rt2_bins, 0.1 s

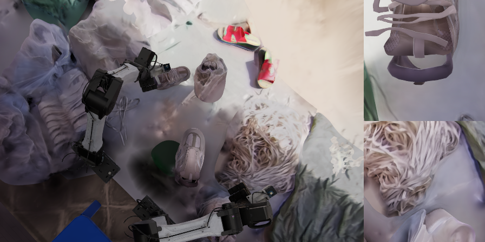R 303 -354 431, 46 -12 -88, -25 -97 0, 94. L 416 291 172, 26 1 -96, -50 -85 -14, 94. Camera 178 -137 1647, 13 12 -98, 70 -72 0

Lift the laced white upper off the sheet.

0 128 128 128 128 128 128 0 131 128 121 128 128 128 1
